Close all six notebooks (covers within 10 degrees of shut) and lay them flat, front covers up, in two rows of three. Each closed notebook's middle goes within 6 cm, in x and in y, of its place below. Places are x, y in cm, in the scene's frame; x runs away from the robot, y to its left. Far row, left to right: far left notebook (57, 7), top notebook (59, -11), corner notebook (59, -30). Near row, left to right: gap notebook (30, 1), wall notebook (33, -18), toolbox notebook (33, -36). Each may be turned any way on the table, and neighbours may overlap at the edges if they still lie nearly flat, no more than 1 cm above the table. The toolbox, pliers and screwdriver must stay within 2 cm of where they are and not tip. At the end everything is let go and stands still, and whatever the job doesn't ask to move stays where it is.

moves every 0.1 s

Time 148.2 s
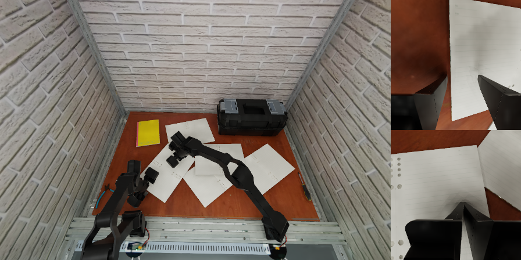C552 R476721376464587533565498576000 L443721327519595526551468580048

R501505499 L500502499
R501504500 L500502499
R501505499 L500502499
R501505499 L500502499
R501505499 L500502499
R501504499 L500502499
R501505499
R501505500 L500502499
R501504500 L499502499
R501505499 L500502499
R501504500 L500502499
R502505499 L500502499
R501504499 L500502499
R501505500 L499500500
R501506499 L498498501
R500506499 L499498501
R502506499
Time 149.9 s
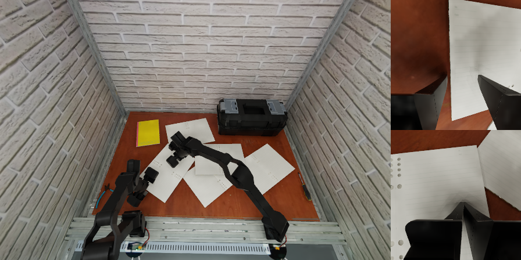C552 R476721376463587534565498576000 L443721327519595525551469580048

R502507499 L500500501
R501508498 L500499502
R501506499 L501499502
R502507499 L501500502
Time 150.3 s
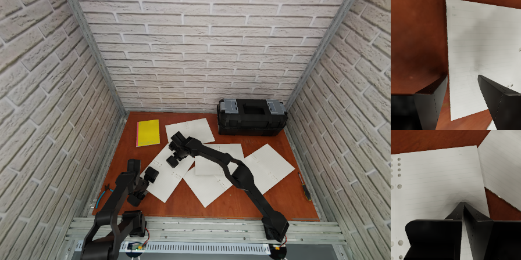C552 R476721376463587534565498576000 L443720328519595525551468580048

R501506499 L501501502
R502506499 L501500502
R501507499 L501499503
R502507499 L501500502
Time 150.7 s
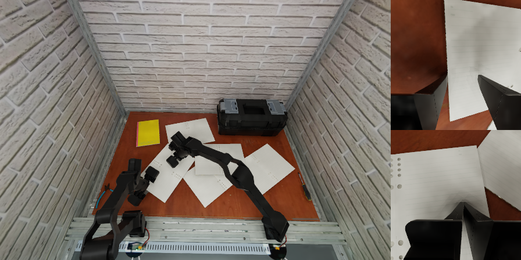C552 R476721376463587534565498576000 L444721328519595525551469580048

R501506499 L502499503
R501507498 L502498504
R501506499 L502496504
R502507499 L502494503
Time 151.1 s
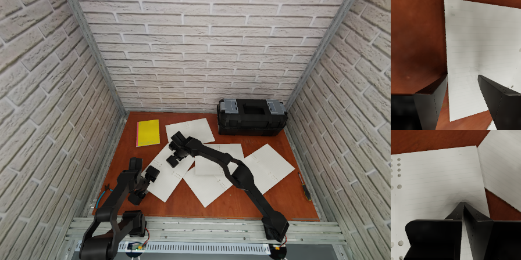C552 R476721376463586534565498576000 L444720329518595524551470581048

R501506498 L501491503
R501506498 L501489504
R501507498 L502489504
R500506498 L501490502
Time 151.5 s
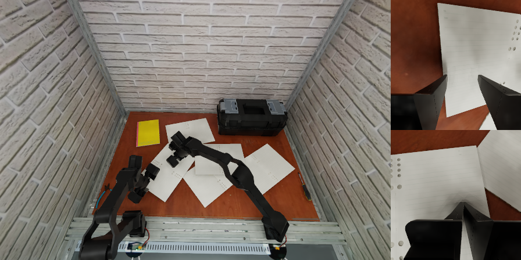C552 R476721376463586534565498576000 L445716330519595525551469580048

R501506497 L497494496
R501506498 L494498490
R500507497 L495504490
R500507497 L497506494
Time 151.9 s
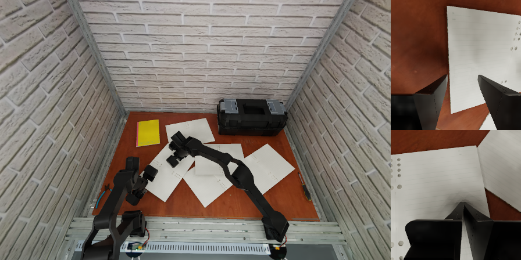C552 R476721376463586534565498576000 L443716327519595525551469580048

R501507498 L499511498
R501506498 L500513500
R501505498 L502509502
R501507498 L503504504
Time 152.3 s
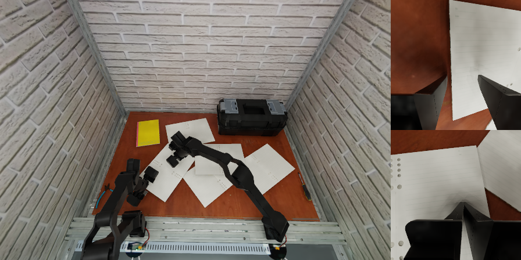C552 R476721376463586534565498576000 L443719328519595525551469580048

R501507498 L503501505
R501506498 L503499506
R501506498 L502497504
R501507498 L502494503
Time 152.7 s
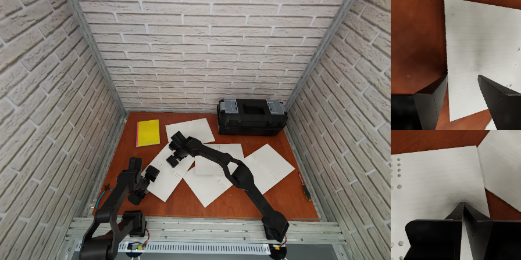C552 R476721377463586534565498576000 L444719329518595524551470580048

R501507498 L502491504
R501507497 L502489504
R501507498 L503486505502500499500
R501506497 L503485505502500498500
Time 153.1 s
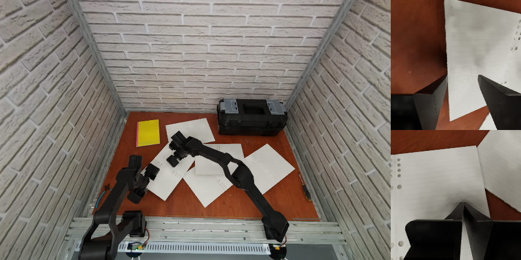C552 R476721377463586535566498575000 L445715330519595525551469580048

R500506497 L504484506502501497500
R501508497 L503486505
R501506497 L503487504501500498500
R501507497 L504486505502500498500
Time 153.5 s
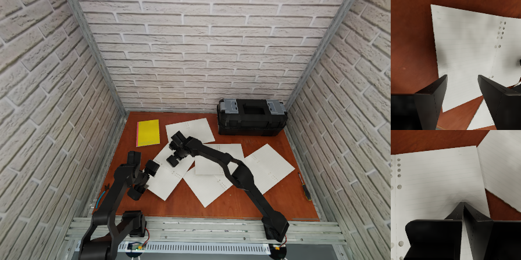C552 R476721377463586535566498575000 L446709332522594527551466579048

R501507497 L504486505
R501508497 L503487505502500499500
R501507497 L504488505502501498500
R501506497 L504488506
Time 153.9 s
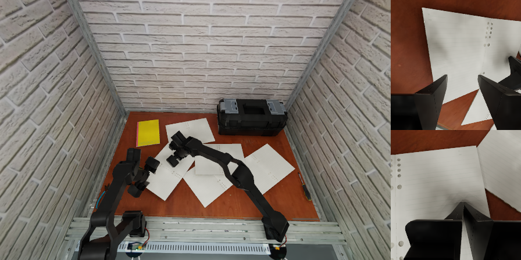C552 R476721377463586535566498575000 L448704334524593529550463578048

R501507497 L504487507501500498500
R501507497 L504489505501500498500
R501507497 L504491505
R501507497 L504492506501500499500
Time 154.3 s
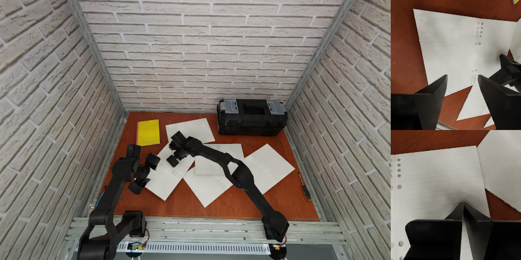C552 R476721377463586535566498575000 L449700336526592530550461577048

R501507497 L504492506502500498500
R500506497 L503493505
R501507497 L503493504
R500506497 L503495504500501499500
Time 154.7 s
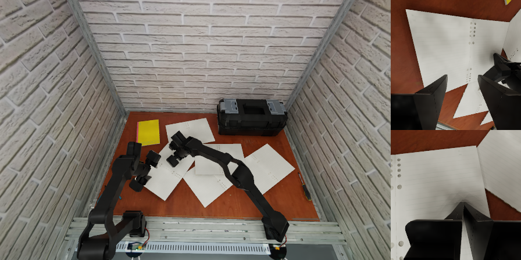C552 R476721377463586535566498575000 L451697339528591531549459577048

R501506497 L501496503
R500506497 L501497503
R501507497 L502497504
R501506497 L502498504501500499500
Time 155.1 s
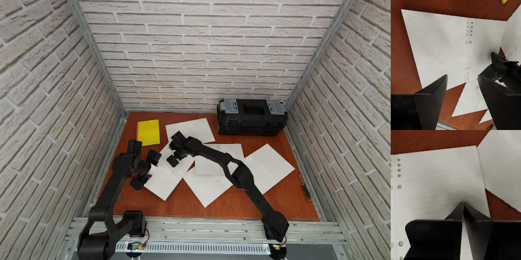C552 R476721377463586535566498575000 L451696340529591531549458576048

R501507497 L501498504
R501507497 L501498503
R500507496 L502498503
R501507497 L502498504
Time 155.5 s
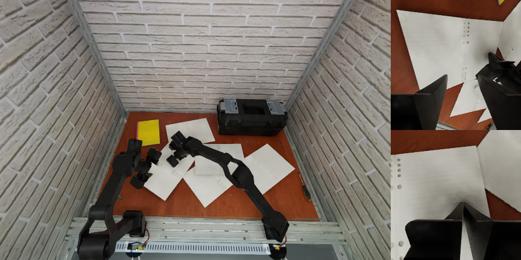C552 R476721377463586535566498575000 L452695341530590532549457576048

R501507497 L501498504
R500506497 L501497504501500499500
R501507497 L501497504
R501506497 L502497504
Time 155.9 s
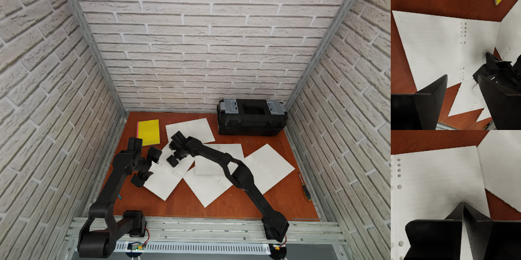C552 R476721377463586535566498575000 L452694343530590532549456576048

R501507497 L501498504
R501507497 L501499502
R500506497
R501507497
R500506497
R501507497
R500506497
R501508496
R501506497
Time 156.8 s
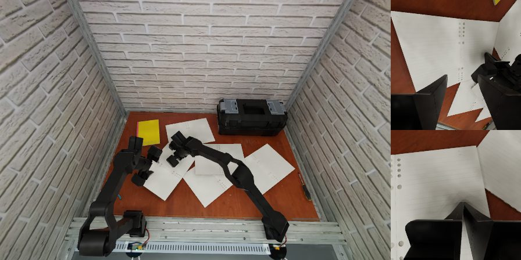C552 R476721377463586535566498575000 L453694343530590532549456576048

R500506497
R500507497
R501506498
R501506497
R501506497
R501507497
R500506497
R500506497 L497505496500499501500
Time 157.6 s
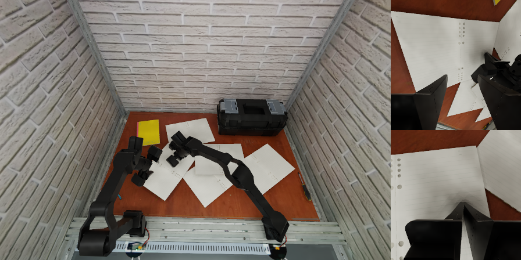C552 R476721377463586535566498575000 L453694343530590532549456576048

R501507497 L488519485498499503500
R501506497 L480535472495498507500
R500507496 L477544464493498508500
R501507497 L480541464494499508500
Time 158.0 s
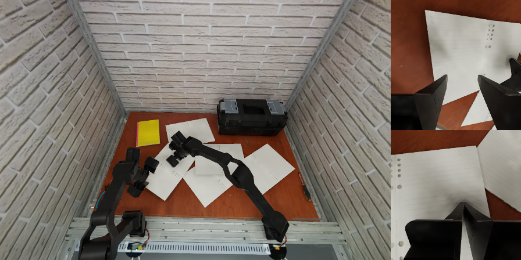C552 R476721377463586535566498575000 L445707332522594527550466580048

R501507497 L487528474496499505500
R501507497 L495512489
R501507497 L499502498
R501507497
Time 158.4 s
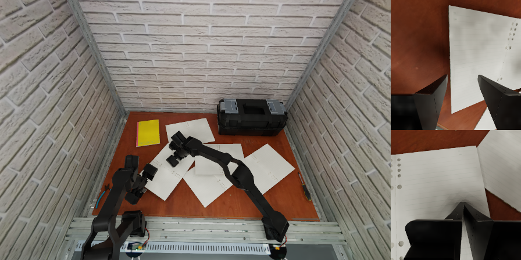C552 R476721377463586535566498575000 L443712328518595525551469580048

R501507497
R500505497
R501507497
R500506497
R501507497
R501507496
R501508497
R501507497
R501507497
R500506497
R500507496
R501506498
R501507497
R501507497 L500506501
R501507497 L501512501
R501506497 L500515501
R500506497 L500509501
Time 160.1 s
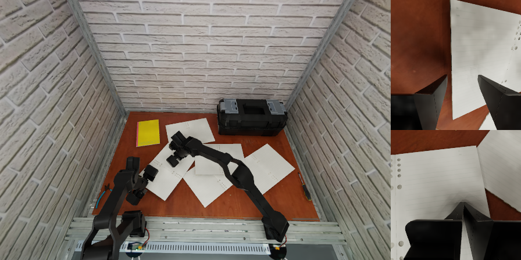C552 R476721377463586535566498575000 L443716328519595525551469580048

R501506497 L500509500
R501507497 L500512501
R500506497 L500509501
R500506496 L501504503
